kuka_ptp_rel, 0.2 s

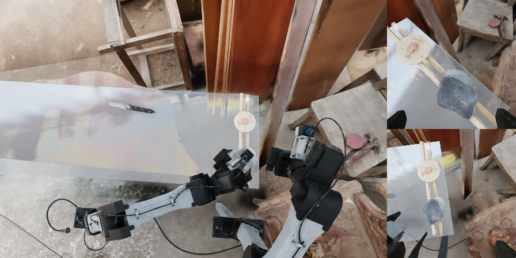R joints -19 82 110 -91 -4 -11, 270 -359 325, 45 -7 -89, -13 -99 2, 92. L joints -68 123 104 -24 -16 -19, 258 -249 148, 51 -55 -66, -70 -71 6, 91. Camera 188 -87 1048, 19 1 -98, 6 -100 0

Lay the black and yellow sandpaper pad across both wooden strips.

END
